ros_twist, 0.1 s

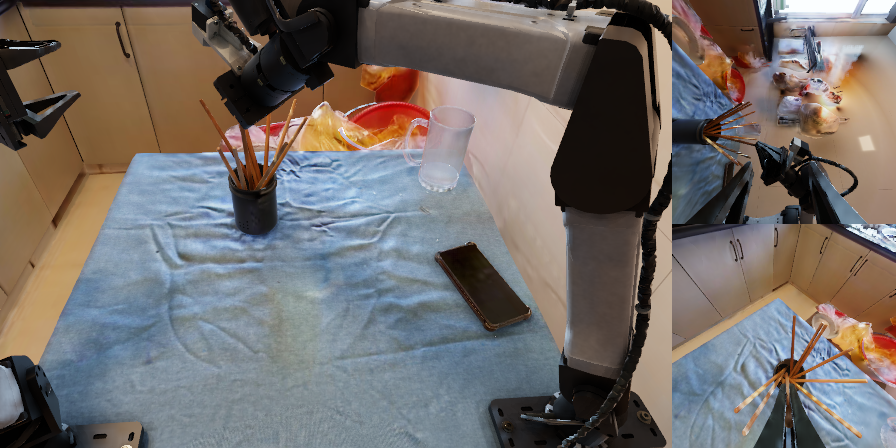R 359 103 253, 60 47 -65, 71 -69 16, 5. L 310 293 320, 79 -62 0, 2 1 100, 56. Camera -195 26 544, 73 -9 -68, -8 -100 4

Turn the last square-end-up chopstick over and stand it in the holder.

right_twist: {linear: {x: 0.018, y: -0.002, z: -0.099}, angular: {x: -0.04, y: 0.02, z: 0.00}}
right_gripper: {position: 0.000}
left_twist: {linear: {x: 0.000, y: 0.000, z: 0.000}, angular: {x: 0.00, y: 0.00, z: 0.00}}
left_gripper: {position: 0.056}
